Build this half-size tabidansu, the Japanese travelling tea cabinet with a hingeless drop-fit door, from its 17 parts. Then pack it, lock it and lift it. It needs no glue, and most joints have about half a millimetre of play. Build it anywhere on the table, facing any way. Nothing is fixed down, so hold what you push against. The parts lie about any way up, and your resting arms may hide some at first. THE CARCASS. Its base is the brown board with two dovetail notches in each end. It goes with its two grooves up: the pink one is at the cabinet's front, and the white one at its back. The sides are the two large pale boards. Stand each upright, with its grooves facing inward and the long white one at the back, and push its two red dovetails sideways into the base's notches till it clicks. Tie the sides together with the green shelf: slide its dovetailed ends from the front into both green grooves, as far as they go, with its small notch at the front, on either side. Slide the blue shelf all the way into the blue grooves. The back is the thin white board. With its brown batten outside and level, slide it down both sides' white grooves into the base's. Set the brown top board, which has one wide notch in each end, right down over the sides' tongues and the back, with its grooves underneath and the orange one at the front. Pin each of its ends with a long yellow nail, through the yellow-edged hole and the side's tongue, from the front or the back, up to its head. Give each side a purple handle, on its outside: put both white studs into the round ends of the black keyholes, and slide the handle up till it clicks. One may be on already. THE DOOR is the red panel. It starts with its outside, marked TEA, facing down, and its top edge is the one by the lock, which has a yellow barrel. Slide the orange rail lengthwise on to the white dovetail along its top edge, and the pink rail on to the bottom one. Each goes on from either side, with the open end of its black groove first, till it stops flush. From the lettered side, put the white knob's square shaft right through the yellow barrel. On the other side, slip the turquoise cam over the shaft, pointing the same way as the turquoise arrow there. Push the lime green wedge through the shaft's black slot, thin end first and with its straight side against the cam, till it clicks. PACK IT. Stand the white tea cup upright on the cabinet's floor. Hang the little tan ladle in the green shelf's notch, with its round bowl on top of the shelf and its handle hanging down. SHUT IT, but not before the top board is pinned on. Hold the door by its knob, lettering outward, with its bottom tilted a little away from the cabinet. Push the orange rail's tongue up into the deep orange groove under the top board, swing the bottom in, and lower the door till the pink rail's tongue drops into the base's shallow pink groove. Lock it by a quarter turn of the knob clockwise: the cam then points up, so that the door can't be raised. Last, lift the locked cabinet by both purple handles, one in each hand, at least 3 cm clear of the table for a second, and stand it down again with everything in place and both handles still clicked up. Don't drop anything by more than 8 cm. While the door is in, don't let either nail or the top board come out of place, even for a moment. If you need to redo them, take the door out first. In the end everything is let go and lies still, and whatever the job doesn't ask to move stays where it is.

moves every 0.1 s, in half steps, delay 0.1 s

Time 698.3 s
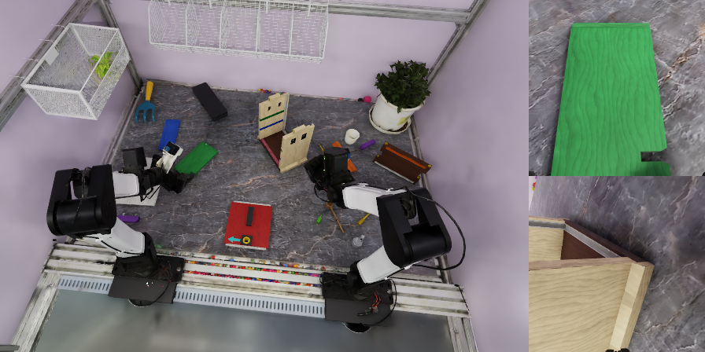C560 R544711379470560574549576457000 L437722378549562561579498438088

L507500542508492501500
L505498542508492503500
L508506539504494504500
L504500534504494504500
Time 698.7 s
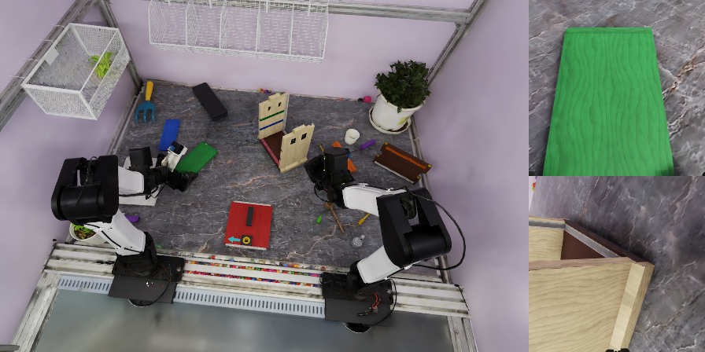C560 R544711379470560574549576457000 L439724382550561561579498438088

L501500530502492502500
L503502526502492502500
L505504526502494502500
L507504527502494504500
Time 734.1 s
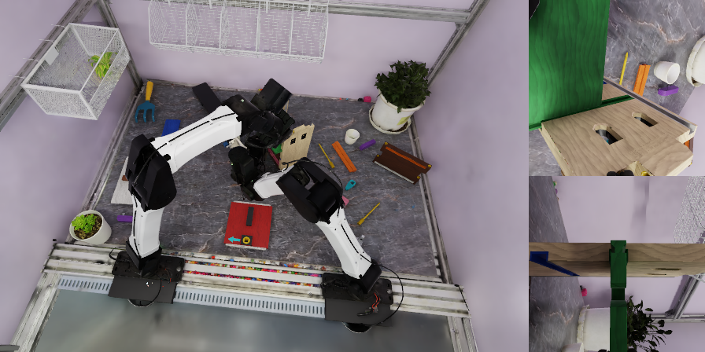C560 R509696401543500590500400500008 L525678384551578537562438547000

hold
R502500502502502500500
R507500505
R511498509
R515498510
R517500512
R519500512
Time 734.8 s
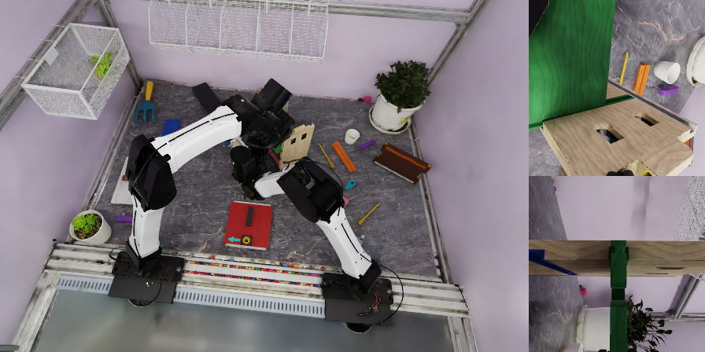C560 R510696402543500590500400500008 L525678384551578536562438547000

R515498510
R513500509
R513500507
R513500507
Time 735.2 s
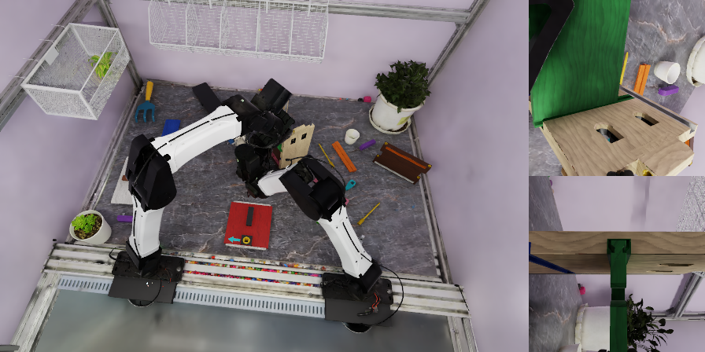C560 R514696404544500590500400500008 L525678384551578536562438547000

R513500509
R513500509
R513500509
R513500507
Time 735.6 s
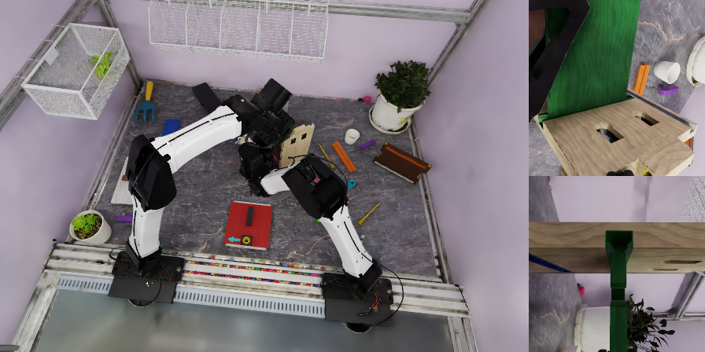C560 R516696405544500590500400500008 L525678384551578536562438547000

R513500507
R513500507
R507500505
R504500504
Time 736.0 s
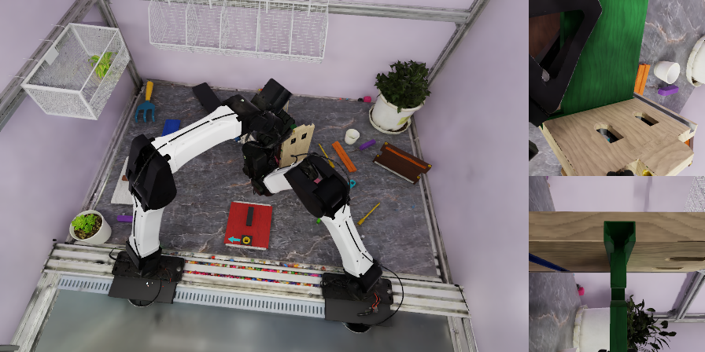C560 R518696406544500590500400500008 L525678384551578536562438547000

R504500504
R504500504
R504500504
R504500504
R504500502
R504500502
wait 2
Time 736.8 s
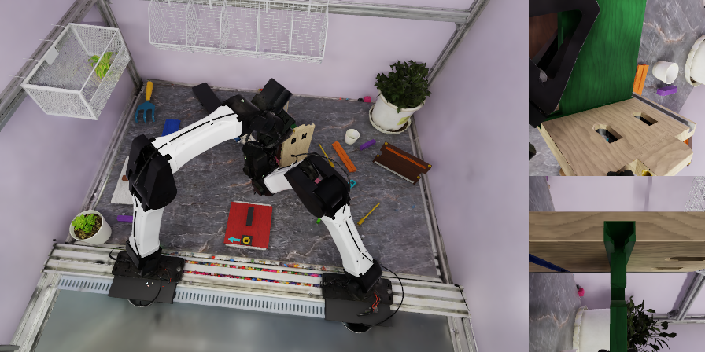C560 R518696406543500590500400500008 L525678384551578537562437547000

hold
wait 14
R500500500500502500529
R500500500500502500529
R496500498500500498516
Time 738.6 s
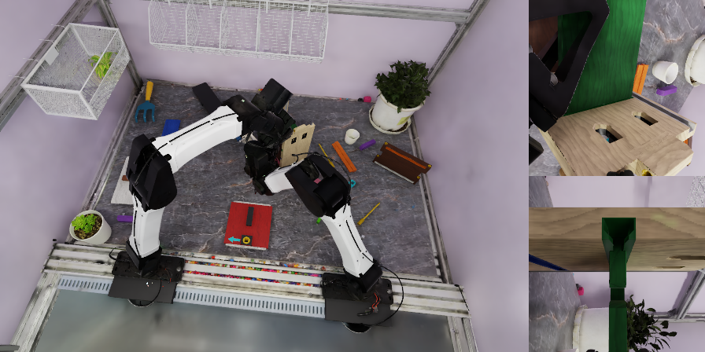C560 R520696407545500589500400500028 L525678385551578537562437547000

R479500494
R477500493
R477500495
R481502496
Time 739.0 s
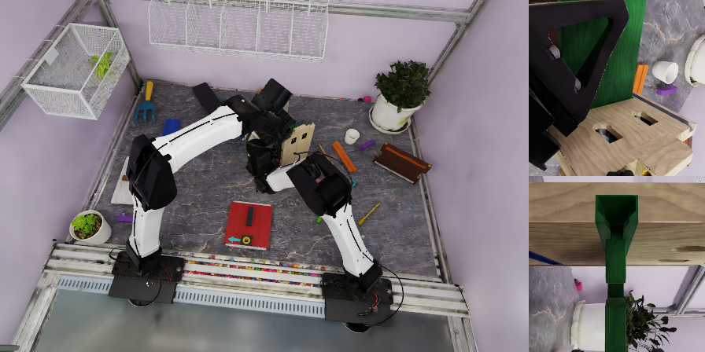C560 R521695407546499589499400500036 L525678385551578537562437547000

R490502499
R496502502
hold
hold
hold
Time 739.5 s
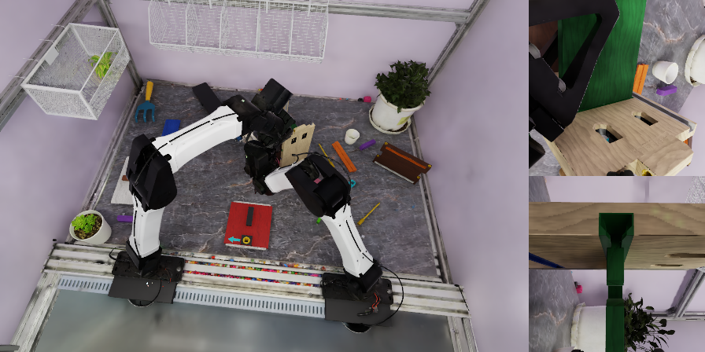C560 R520695407545499589499400500036 L525678385551578537562437547000

hold
R500504502
R500504500
R497504492 L495496494498500502500
R496504484500502500500 L493490493496500504500
R493502477 L489484489495502507500
R492502469500506500500 L487478487495502507500
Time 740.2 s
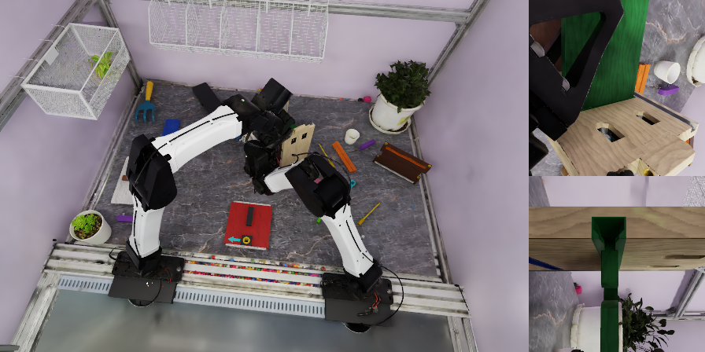C560 R519695407544499590500400499036 L525678384550579536563439548000

R494504462500506500500 L490470487496508504500
R495504458500508498500 L494460485500512500500
R495504454498508498500 L481452478502522500500
R492502451498508496500 L467446472504528502500
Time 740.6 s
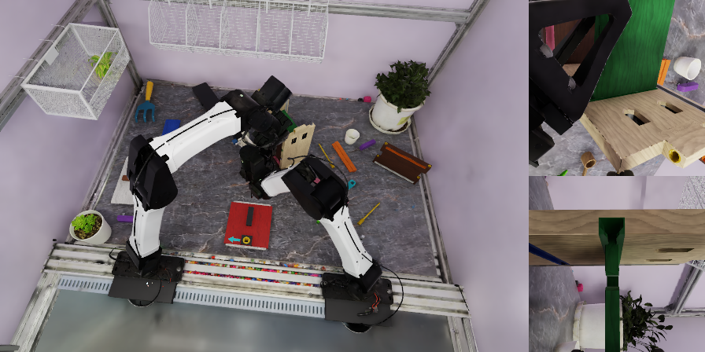C560 R516695402545498589500400499036 L521678380545584529568446549000

R477502440498506496500 L452438467506536501500
R464498430498506498500 L440428467510538499500
R465496436500506498500 L445428476514534496500
R466494431500504504500 L443440474514536498538
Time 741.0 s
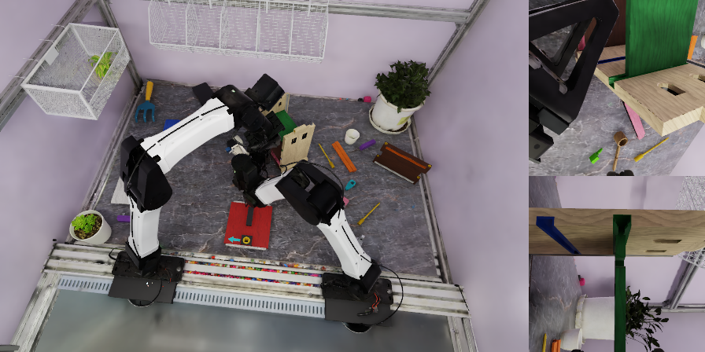C560 R510696394545499589498400499036 L514676373544588519578452540000

R472494429503504508500 L443454474512540499538
R476494426503504510500 L441464476510538501524
R504478427501494510500 L431464476510542501500
R535460432499484508500 L427462474512548503500
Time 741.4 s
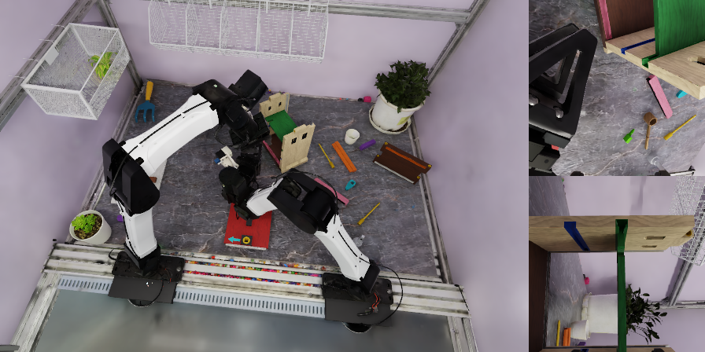C560 R502697384543499590500400499036 L504674369542590511586456527037

R545456453499488508500 L445462478512540499500
R551452468500488514500 L448466482512538501500
R558462475498488514500 L445470480512540501500
R566478475493490509500 L446474484512538501500
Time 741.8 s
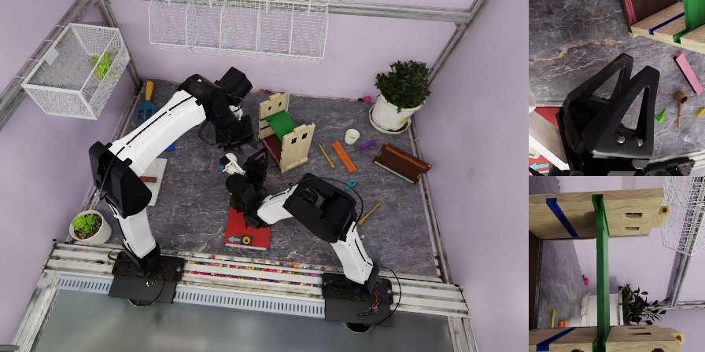C560 R508691376536501593505400499036 L494673365539592503591461511037

R572474480491490513500 L440474487512538503500
R579472487490492517500 L440474489514538502500
R583478487488492515500 L443478490515538504500
R585482488486492520500 L439480493515538506500
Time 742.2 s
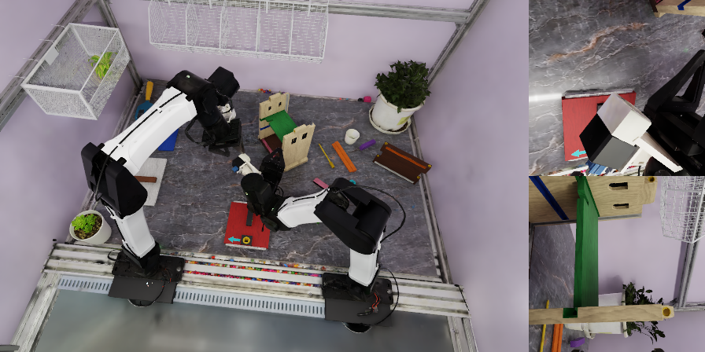C560 R519685373532506595512401502036 L484674362534594496594466496037

R585490488482490522500 L437484493515540508500
R583498491480492520500 L437486497515538508500
R578504493478494521500 L427490498517544510500
R568510494478494521500 L422492501517548512500
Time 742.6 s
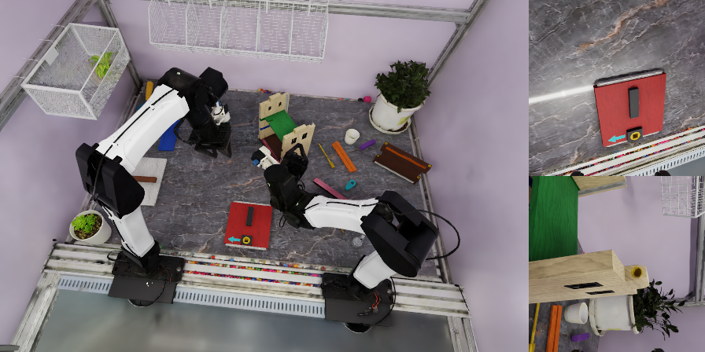C560 R532678372528513595525403506036 L475675360527596491594471480037

R566518495476496521500 L418496507521554512500
R566520493476496521500 L421500515523556511500
R562520495476498523500 L424504521526558513500
R556520498479498525500 L425506527526558513500
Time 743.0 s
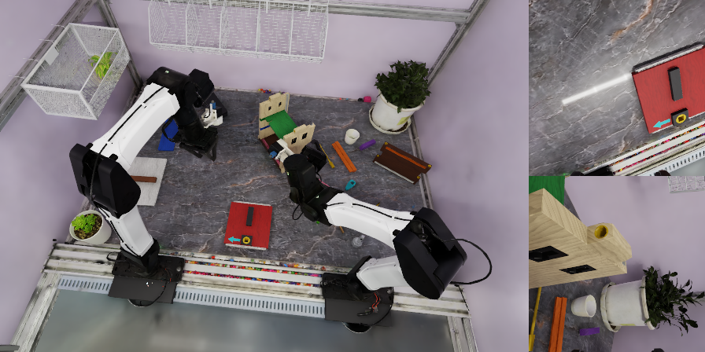C560 R542676373525523594536408513036 L464677361518598488588478458037

R550518498479500527500 L424508525524558515500
R546512501479500529500 L422510523522556518500
R548492515482502538500 L422512519518556520500
R553478526485506546500 L422514519516556520500
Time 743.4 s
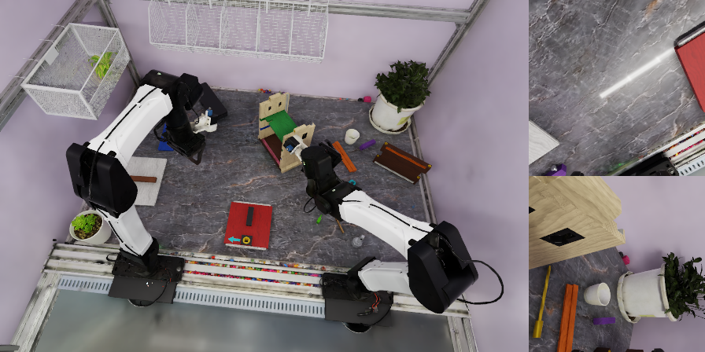C560 R551677375523534591547414520036 L452682362507599487576487436037

R554478534484510552500 L422516521516556520500
R548486533482510552500 L422518521516556520500
R536496538481510546500 L424520525516556520500
R527508545480510538500 L425520531516554520500
